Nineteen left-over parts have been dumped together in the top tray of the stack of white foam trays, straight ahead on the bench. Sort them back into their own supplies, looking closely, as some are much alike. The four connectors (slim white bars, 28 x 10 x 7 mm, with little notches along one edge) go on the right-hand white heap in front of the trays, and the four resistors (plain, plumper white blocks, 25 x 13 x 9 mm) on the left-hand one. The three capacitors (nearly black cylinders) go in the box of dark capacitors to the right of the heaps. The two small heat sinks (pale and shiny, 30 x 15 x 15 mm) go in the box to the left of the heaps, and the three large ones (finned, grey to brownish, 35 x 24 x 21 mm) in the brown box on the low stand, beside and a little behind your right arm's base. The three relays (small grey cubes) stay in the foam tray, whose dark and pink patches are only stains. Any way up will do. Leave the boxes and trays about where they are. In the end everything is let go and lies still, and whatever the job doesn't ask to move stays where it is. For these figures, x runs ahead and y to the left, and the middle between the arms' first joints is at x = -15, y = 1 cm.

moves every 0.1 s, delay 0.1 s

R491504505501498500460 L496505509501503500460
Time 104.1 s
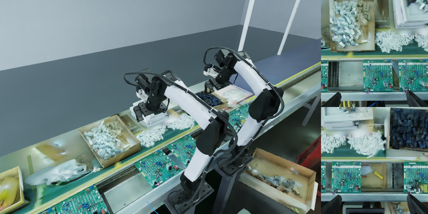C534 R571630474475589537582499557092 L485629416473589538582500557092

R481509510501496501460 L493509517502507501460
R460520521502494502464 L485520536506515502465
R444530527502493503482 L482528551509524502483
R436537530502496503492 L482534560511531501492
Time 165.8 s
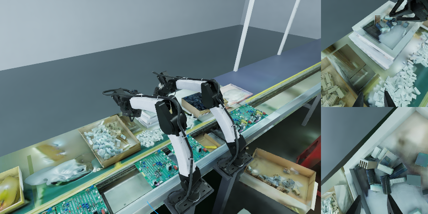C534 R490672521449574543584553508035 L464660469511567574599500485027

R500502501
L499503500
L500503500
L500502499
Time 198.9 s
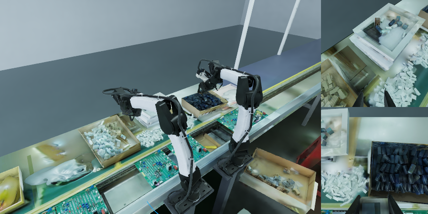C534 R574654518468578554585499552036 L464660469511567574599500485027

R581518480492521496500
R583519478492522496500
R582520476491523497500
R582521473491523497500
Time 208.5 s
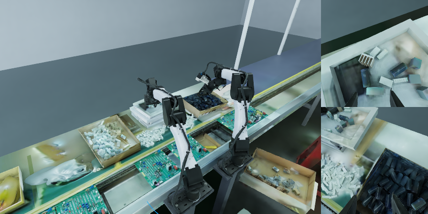C534 R563663530435570528541502591047 L483676518485572568598501520044

R467484507504490505500
R481486501503493504500
R488486500503495503500
R491488498503495503500
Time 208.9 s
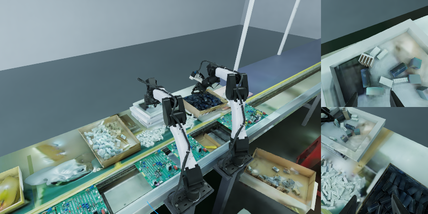C534 R557662532432569526537501593047 L483676518485572568598501520044

R491488498503495503500
R491489497502495503500
R491489497502496503500
R492490498503496503500
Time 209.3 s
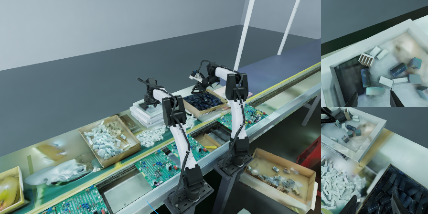C534 R556661532431568525535501594047 L483676518485572568598501520044

R494494498502498502500
R498495499
R499496500
R500496500
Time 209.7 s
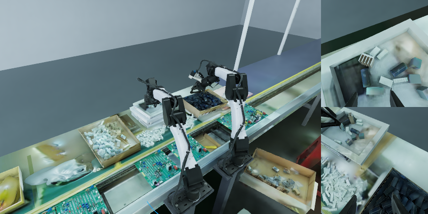C534 R554660531429567524533501594047 L483676518485572568598501520044

R500497500
R500497500
R501497499
R501498499
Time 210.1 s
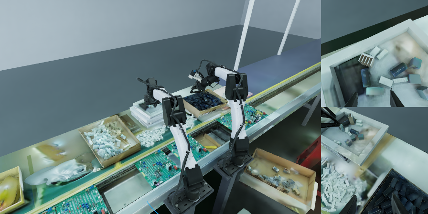C534 R554660532429566525533500594047 L483676518485572568598501520044

R501498499
R501498499
R501498499
R501498499
R501498499
R501498499
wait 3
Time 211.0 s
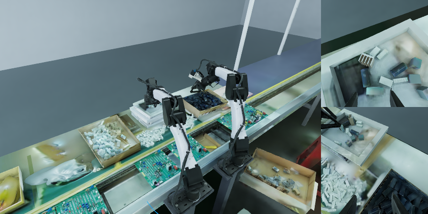C534 R554659531429566525533499594047 L483676518485572568598501520044

R501502500
hold
L500508499498500500500
L500517498497500499500
L499522498496500499500
L500524498496500499500
L500520498496500499500
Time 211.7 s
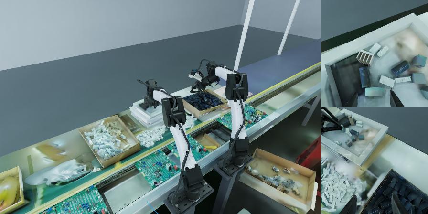C534 R554659531429566525533499594047 L483681518486574565598501520044

L500516498497500499500
L499508499
L499501499
hold
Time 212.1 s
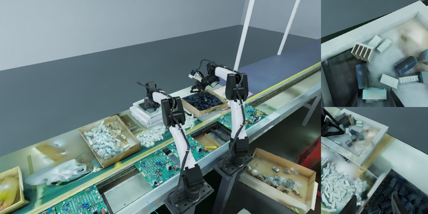C534 R554659531429566525533500594047 L484684518487576564598500520044

hold
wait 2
L499499500501500501495
L499499500501500501495
L499499500501500500490
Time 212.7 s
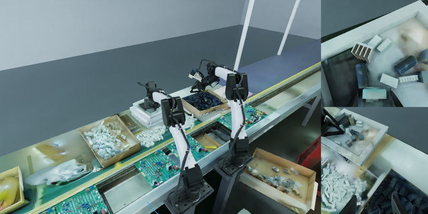C534 R554659531429566525533500594047 L484684518487576564598500520039

L500500499500500500490
L500499499500500500490
L499499499500500500494
L499480499503500501495
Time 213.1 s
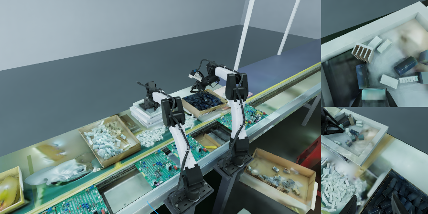C534 R554659531429566525533499594047 L484684518487576564598500520030

L499462500507500503495
L500443499510500504505
L500424497513500505500
L503428492510500504500
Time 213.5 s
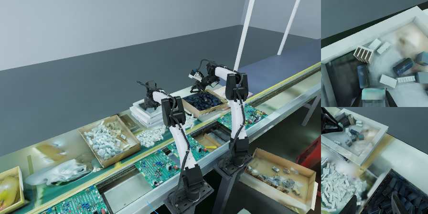C534 R554659531429566525533499594047 L483678518486573567598501520030

L505442487506500502500
L511466475497500500500
L515482466490500498500
L515486466490500498500
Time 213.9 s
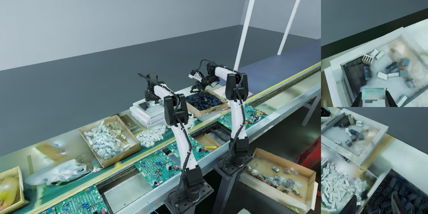C534 R554659531429566525533499594047 L486667511486575565598501520030

L514482472494501499500
L511481480
L509483485
L507485491
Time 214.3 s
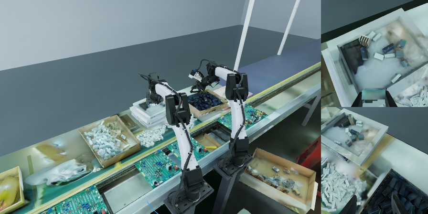C534 R554659531429566525533499594047 L489667504488580559598500520030

L505484495
L503483497
L503482497
L503482497
L503481498
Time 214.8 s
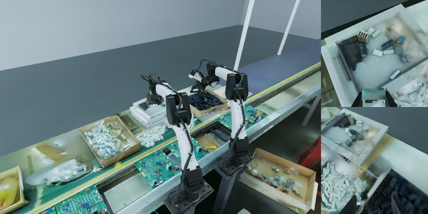C534 R554659531429566525533499594047 L489667503489580559598500520030

L502483499
L501489499
L500497499
hold
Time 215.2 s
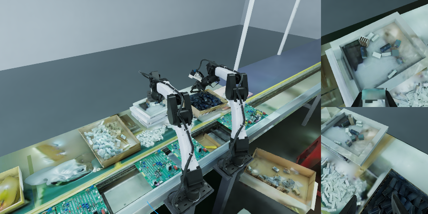C534 R554659531429566525533499594047 L490662503488578561598501519030

L500503500
L500502500
L500502500
hold
L500502500
L500502500
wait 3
L496498494499499500500
L491493488499497500500
L478493469498493499500
L467492453498490499500
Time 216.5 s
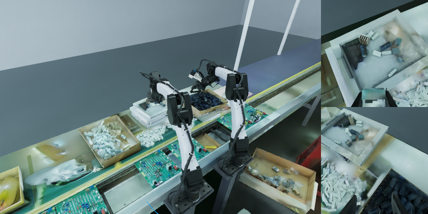C534 R554659531429566525533499594047 L490664500488580559598501519030

L452494438496486499500
L444497432494483498500
L445503430491483497500
L449507430489483496500
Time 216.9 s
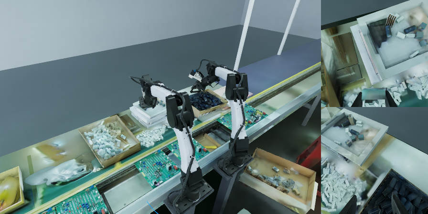C534 R554659531429566525533499594047 L474663479481584550593500536030

L450507431489482495500
L450505430489481494500
L452514434490482494500
L453522439492482495500
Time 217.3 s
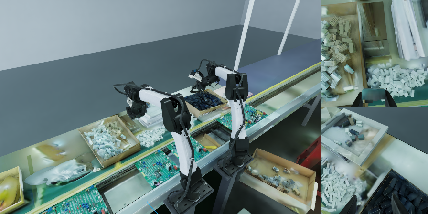C534 R554659531429566525533499594047 L459667456479592533584499554030

L466543456493487495500
L480563470493491494500
L491565485495496495500
L497564491495498495500
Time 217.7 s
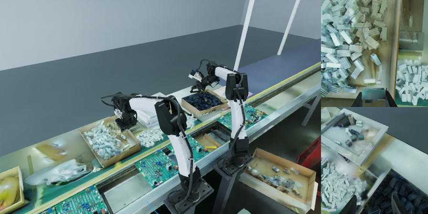C534 R554659531429566525533499594047 L450680446477593528577500563030

L499551492496499495500
L499540493496499496500
L498529493497498497500
L497523494497498497500
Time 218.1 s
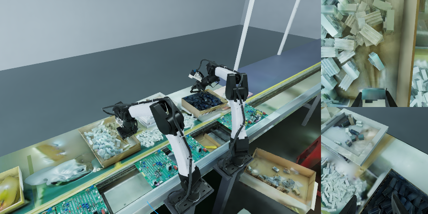C534 R554659531429566525533499594047 L450690445478594527578500563030

L498519493497498497500
L497517494498498497500
L497516494498498497500
L498515494498498497500
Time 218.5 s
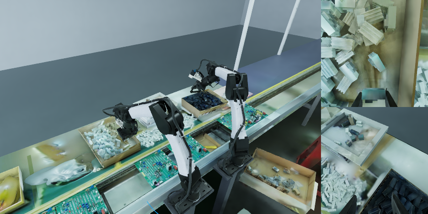C534 R554659531429566525533499594047 L450691445478594526578500563030

L498515494497498497500
L498515494497498497500
L498513494498498498500
L498507496
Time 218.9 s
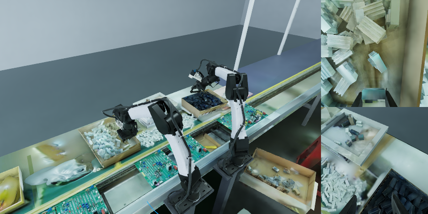C534 R554659531429566525533499594047 L450695444480595524577500564030

L498502498
hold
hold
hold
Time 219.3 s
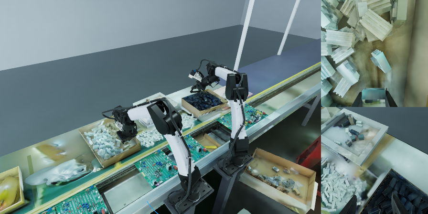C534 R554659531429566525533500594047 L450695443480595524577500564030

hold
hold
L500500500500500500514
L500499500500500500512
L500500500500500500507
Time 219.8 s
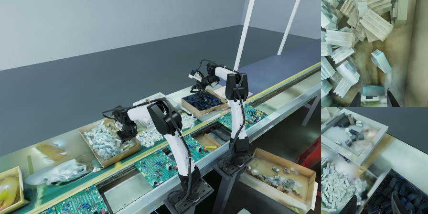C534 R554659531429566525533500594047 L450695444480595524577500564042

hold
hold
hold
R489500498500497500495 L500486500
R479501497500495500495 L500472500
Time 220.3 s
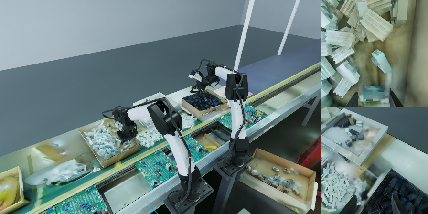C534 R554659531429566525533500594046 L450695443481595523577500564042

R460500496500499501490 L499447504506507503500
R444498496501504501490 L495424510514514508500
R437503494499513502490 L501419517521524511500
R439505489496521502491 L507418528526532512500
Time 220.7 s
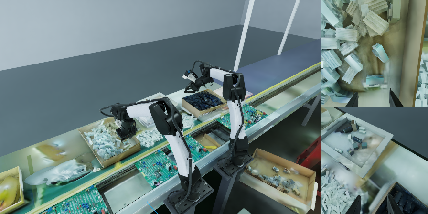C534 R538663531428565526532497595032 L450684442482594528581498559042

R440500490495532503494 L518434538526537511500
R439496492496540504500 L525448544525540510500
R438495494496545504500 L530457547524541509500
R440496497496549504500 L535458550525542508500
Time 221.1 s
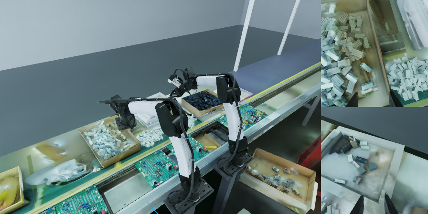C534 R512666525437564543556501583027 L453672452488584553595495529042

R443497503498548505500 L535459549523539507500
R443499511500547505500 L536461550522537507500
R450504513501538504500 L531471542517529505500
R456505512502529504500 L526480533513522503500
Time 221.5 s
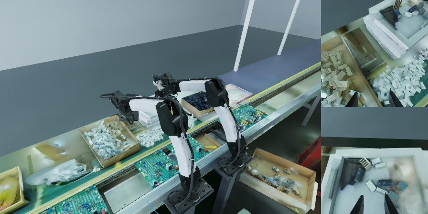C534 R489669521455566560582504557027 L460664464503572569600498498042

R468506511504518504500 L518483522509515502500
R474508510505511504500 L513483516507511502500
R485507508504506502500 L511484512506508501500
R490505507504504502500 L511487510505507501500
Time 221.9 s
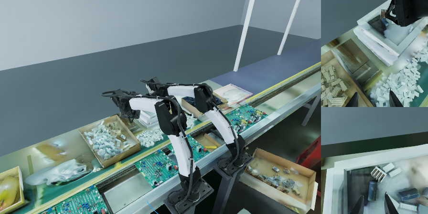C534 R480676523463566565589505546027 L462663467507570571599500490042

R492497505504503502500 L511488509504506500500
R494492504504503502500 L511489509504506500500
R494493503504502502500 L509490507504505500500
R494493503504502502500 L506494504502503500500
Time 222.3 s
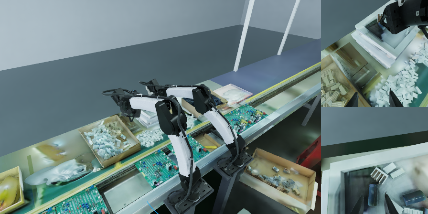C534 R480677523463566566589505545027 L464661469510568573599500486042

R494494502503501502500 L502497502
R495495502503501501500 L500498501
R495495501
R496496502
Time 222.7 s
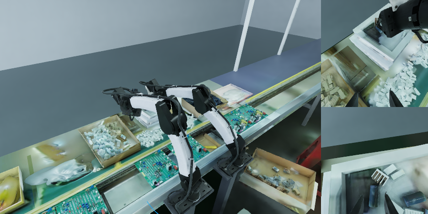C534 R479676523463564567589505545027 L464660469511567574599500485042

R498496502
R499497502
R500498501
hold
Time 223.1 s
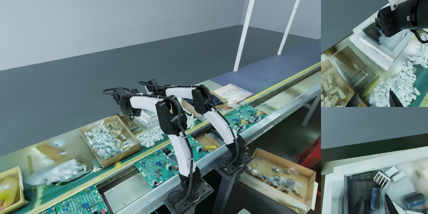C534 R478675524463563568590505544027 L464660469511567574599500485042

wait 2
R501508502499500499500
R502516504498500498500
R501522504497500497500
R502524503497500496500
R503518502497500497500
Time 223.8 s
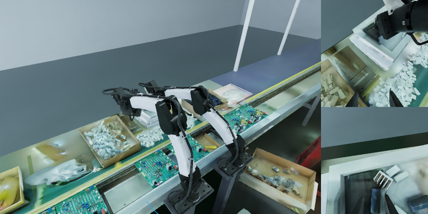C534 R478681524464565567590504544027 L464660469511567574599500485042

R504513502498500498500
R504504502
R504500502
R504500502
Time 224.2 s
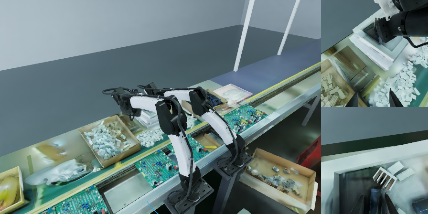C534 R478683524465566567590503544027 L464660469511567574599500485042

R504500502
R504501502
R504501501
R504501501
R503501501
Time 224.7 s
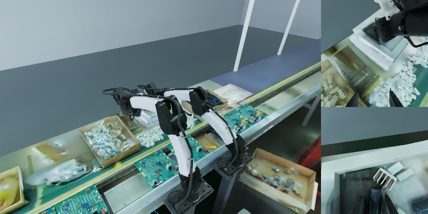C534 R478683524465566567590503544027 L464660469511567573599500485042

hold
hold
hold
R500500500500500500495
R500499500500500500495
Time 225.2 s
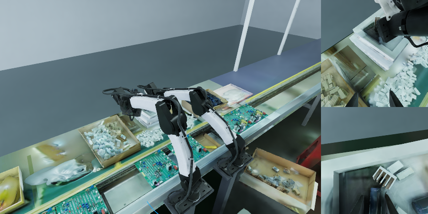C534 R478683524465567566590503544025 L464660469511567573599500485042

R500499500500500500490
R500499500500500500490
R500499500500500500491
R500499500500500500494
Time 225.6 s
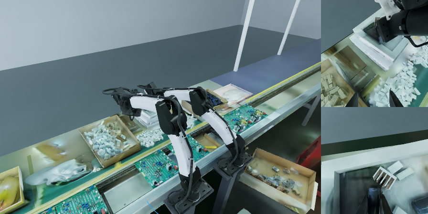C534 R478683524466567566590503544016 L464660469511567573599500485042

R500480500502500503495
R500462501504500506495
R501444500506500508505
R501427500508500510500
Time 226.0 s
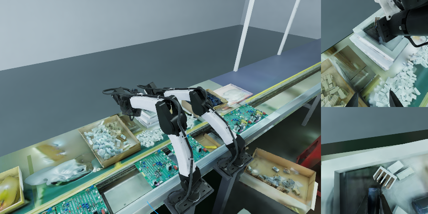C534 R478682524465566566590503544016 L464660469511567573599500485042

R502425499509500511500
R503433499508500510500
R510448498505500506500
R517462497502500502500
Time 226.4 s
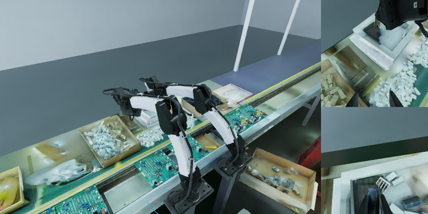C534 R478667524460559570589507545016 L464660469511567573599500485042

R533473496497500498500
R547479495495500496500
R555481495493499495500
R556483493492498494500
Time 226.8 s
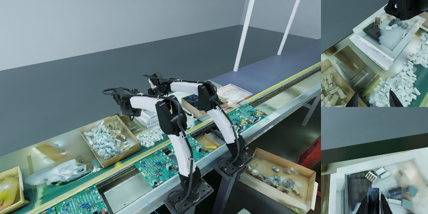C534 R490664524464566566590505543016 L464660469511567573599500485042

R554486491492497495500
R551489489492497495500
R544492489493497496500
R537492490495498497500
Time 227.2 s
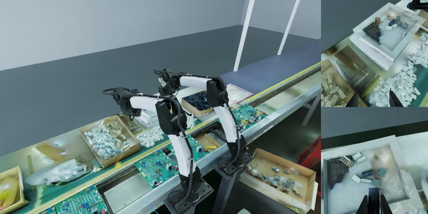C534 R507664523470576558591503542016 L464660469511567573599500485042

R527493490497498499500
R519494491498498499500
R512493492
R508492492
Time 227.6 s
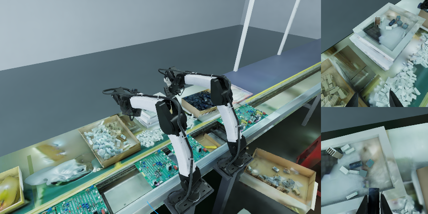C534 R513665522472578555590503542016 L464660469511567573599500485042

R507491492
R506490493
R506489494
R506488494
